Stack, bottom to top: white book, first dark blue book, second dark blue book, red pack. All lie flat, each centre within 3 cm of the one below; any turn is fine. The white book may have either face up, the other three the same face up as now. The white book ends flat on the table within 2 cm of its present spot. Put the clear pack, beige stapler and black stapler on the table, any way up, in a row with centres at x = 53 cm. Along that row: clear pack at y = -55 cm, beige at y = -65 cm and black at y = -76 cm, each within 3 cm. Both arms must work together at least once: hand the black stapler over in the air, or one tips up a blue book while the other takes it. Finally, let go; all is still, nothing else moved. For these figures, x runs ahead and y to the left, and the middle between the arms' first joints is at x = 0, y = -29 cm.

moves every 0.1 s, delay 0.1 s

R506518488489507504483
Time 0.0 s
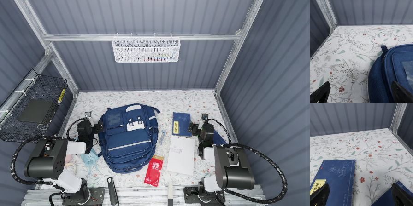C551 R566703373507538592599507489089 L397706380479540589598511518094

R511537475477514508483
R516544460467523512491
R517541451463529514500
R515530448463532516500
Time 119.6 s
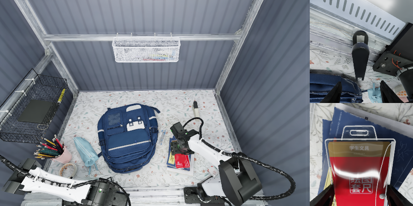C551 R534715332500599516600500504076 L445707277491598519409499459059

R500499501500500500518
R500500501500500500516
R499500501
R500499501
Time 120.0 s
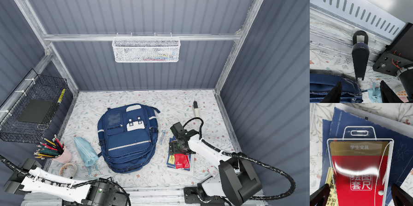C551 R534715332500599516600500504092 L445707277491598519409499459059

R500500501
R500499501
R499500500
R502497496497500499500
R504494492495500498500
R503484494494501498500
R501476497494502498500
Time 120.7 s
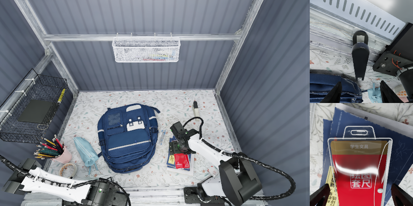C551 R534713331501599515600499504092 L445707277491598519409499459059

R491470513496506500500
R483469526497511502500
R472481542499516505464
R465491553500519507464
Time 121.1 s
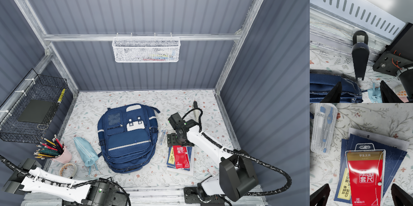C551 R528701345499598518600502494067 L445707277491598519409499459059

R460506557501520508481
R457515561503519509500
R459524555504516509500
R462529550504513509500
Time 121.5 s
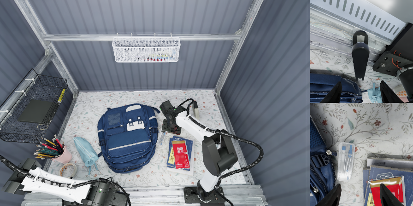C551 R518704362497598521597508478057 L445707277491598519409499459059

R472530534502508507500
R480529522501504505500
R489523507499502502500
R494518499498500501500
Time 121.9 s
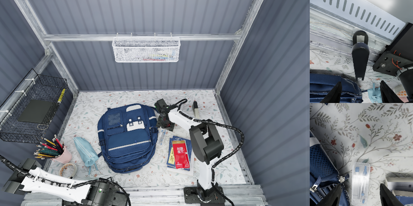C551 R513713370495597522595511472057 L445707277491598519409499459059

R496513496
R497512495
R498512494497500500500
R498512494497500500500
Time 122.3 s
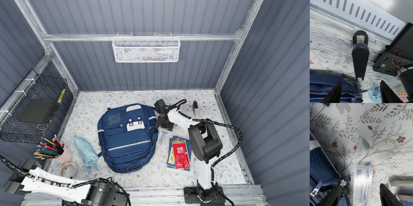C551 R512713370495597523595512472057 L445707277491598519409499459059

R498512494497500500500
R498512494497499500500
R498511494497499500500
R498508496
R499504498
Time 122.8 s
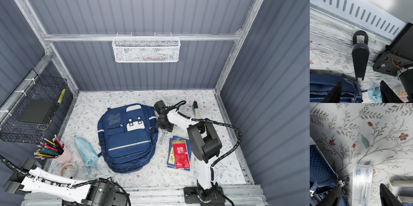C551 R512716369495598521596511472057 L445707277491598519409499459059

hold
hold
hold
hold
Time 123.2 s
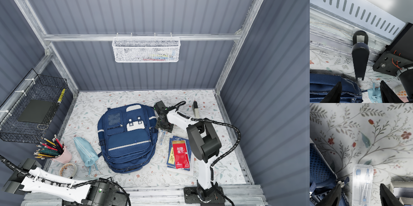C551 R512716369495598521596511473057 L445707277491598519409499459060

R499503502501501500500 L508505497499501497508
R498507505502502501500 L515511494499501494508
R499511502501502500500 L518521492498501493500
R500514499499501500500 L517530491499502494500
R501512498 L512535493499501496500
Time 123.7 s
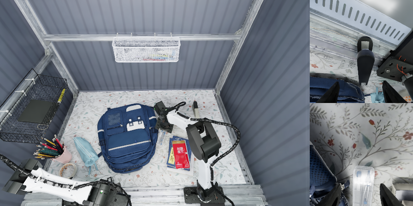C551 R511717370494597522595512472057 L448713275495598518408502461066

R501512498 L509536495499500496500
R500514500500501500500 L504532498499500497500
R499516502 L501528499500500499500
R499521501 L498520500500500501500
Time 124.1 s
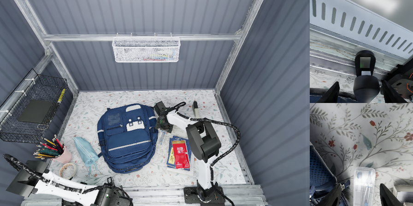C551 R511717371494597524595514471057 L448722275494598518408501462066

R500527498 L494514501501500502500
R503526492496499498500 L495508500
R504520489495499498500 L497504500
R504517489495499498500 L499503500
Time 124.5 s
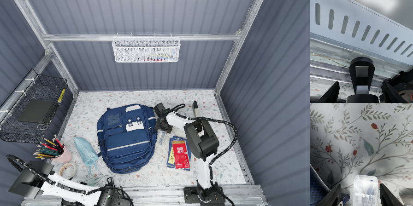C551 R511723371494597524595513470057 L447724275492598518407500462066

R503512491495499498500 L499503500
R502507492496499499500 L499503500
R502506493497499499500 L498503500
R502506493497499499500 L498502500
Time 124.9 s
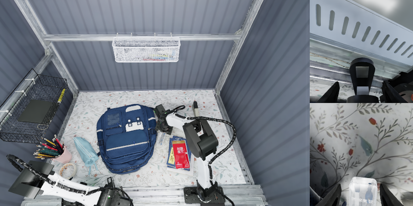C551 R511724371494597524595513470057 L447725275492598518408500462066

R502506493497499499500 L498501500
R502505493497499499500 L500501500
R502504494497499499500
R502504495497499499500
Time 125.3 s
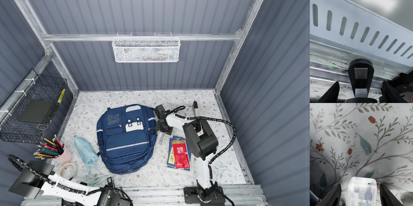C551 R511725370494597523595513470057 L446725275492598518408500462066

R502503495
R501503495
R501503495
R502503495
R501503495
R501503496
R501503496
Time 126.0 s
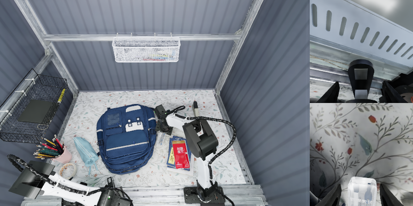C551 R511725370494597523595512471057 L446725275492598518408500462066

R501502497
R501502497
R501502498
R501502498
R501502498
R501502498
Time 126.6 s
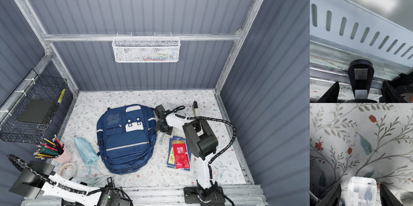C551 R511725370494597523595512471057 L446725275492598518408500462066

R501502498
R501502498
R501502498
R500502498
R501502498499501500460 L500500501500500500460
R501502498499501500460 L500500501500500500460
R499501500500501501461 L500499500500500500460
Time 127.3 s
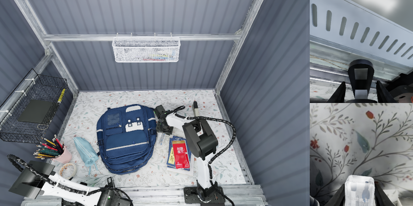C551 R512725369495598521595511471040 L446725275492598518408500462032

R499501501501501501461 L500499500500500500469
R499501501501501501461 L500499500500500500469
L500499500500500500469
L500499500
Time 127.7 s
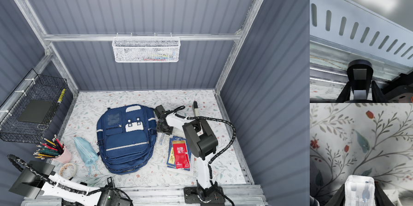C551 R512725369495598521595511471040 L446725275492598518408499462032

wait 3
R501499498499500500490 L490491503501500505490
R503498495498500499490 L480482505502499509490
R507492495496499498490 L481466505502498509490
R510486497495499498490 L487452503501496506490
R515476504495498497490 L503452505500487499490
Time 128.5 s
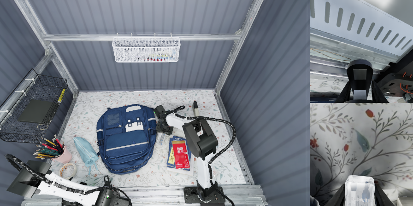C551 R512725367496599517595509471040 L443718276487597520408495461032

R517466515498497497490 L511458508499478496490
R519457538505494497490 L515470515498465495490
R518449556512490498490 L520479518497458493490
R520450573518484497490 L521484520497454494490
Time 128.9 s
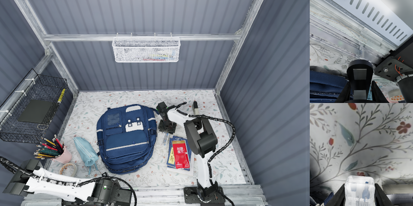C551 R518720370498600507597504474040 L449707281489598515423502437032

R523455580521480495490 L521486520497453494490
R529465581521479494490 L522486521497453494490
R533471580520480493490 L522487521497452494490
R540479573517484494490 L521488521497452495490
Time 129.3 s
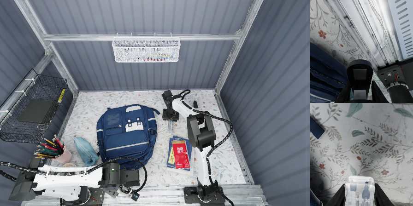C551 R524716389497599515600505492040 L455704289489599509461504408032

R544484569515487494490 L521488521497451495490
R546489561512490495490 L521488521497451496490
R545492556510493496490 L522488522497451496490
R535492550509495497490 L522489522497451496490
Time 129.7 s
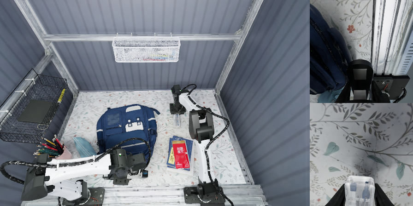C551 R538722403498599516600502500040 L461701297490599503508504400032

R527490546509498498490 L522490522496451497490
R518486542511499498490 L522490522496450497490
R513484541514500498490 L522490522496450497490
R510487535514500497490 L522491522496450498490
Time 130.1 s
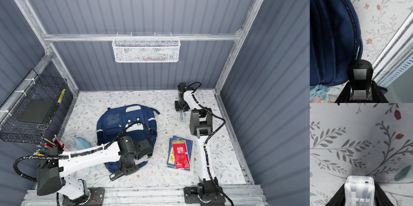C551 R544725411497599515600503501039 L468699306492600497554502416032

R510490533514501497490 L521491521495450498490
R509492529513501496490 L522492522495450498490
R509495526512501496490 L521492522495449499490
R509494526512501496490 L522492522494449499490
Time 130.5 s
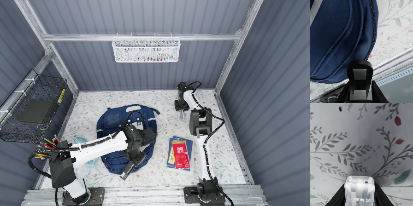C551 R544725411497599516600503501039 L474698314495600492587500450032

R509494526512501496490 L522493522494449499490
R509494526512501496490 L522494522493449499490
R509494526512501496490 L521494522493449499490
R510494526512501496490 L522495522492449499490
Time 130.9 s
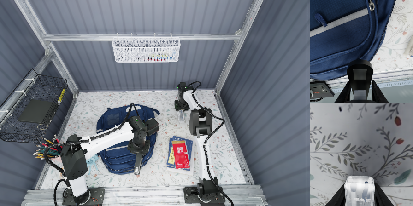C551 R544725412497599516600503501039 L481697324500599489600500502032

R508494526512501497490 L522495523492449500490
R507494526512501497490 L523496523491450500490
R508494526512501497490 L523496523491450499490
R508494526512501497490 L521497522492454498490
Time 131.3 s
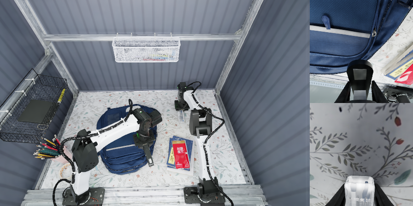C551 R544725412497599516600503501039 L487697333505599486588502547032

R507494526512501497490 L520497522492458498490
R508494526512501497490 L518495518494471497490
R508494526512501497490 L515494514496482496490
R508494526512501497490 L509494506497491496490
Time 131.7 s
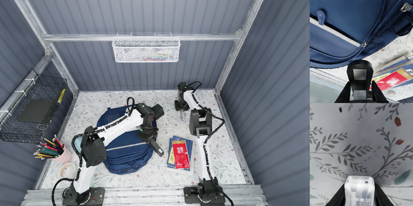C551 R544725412497599516600503501039 L492697339510599487573502569032

R508494525512501497490 L506494501497495496490
R508495525512501497490 L505495500497496496490
R508494525512501497490 L505495500497497496490
R508494525512501497490 L505495500497497496490
